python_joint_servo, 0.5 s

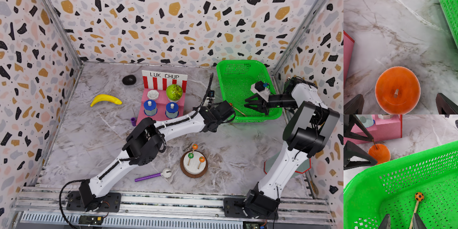R joints -22 125 99 -70 -56 -97, 424 -325 119, 26 79 -55, 95 -31 1, 26. L joints -58 145 124 -40 -36 -44, 399 -139 61, 71 -2 -71, -5 -100 -2, 84. Camera -102 14 843, 53 0 -85, 4 -100 2
right.servo_j([-0.381, 2.175, 1.728, -1.227, -0.974, -1.686])
right.gripper.move(0.026)
left.servo_j([-1.020, 2.534, 2.171, -0.703, -0.623, -0.761])
left.gripper.move(0.084)

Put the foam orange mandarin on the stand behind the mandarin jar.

left.servo_j([-0.997, 2.580, 2.174, -0.646, -0.602, -0.743])
left.gripper.move(0.083)
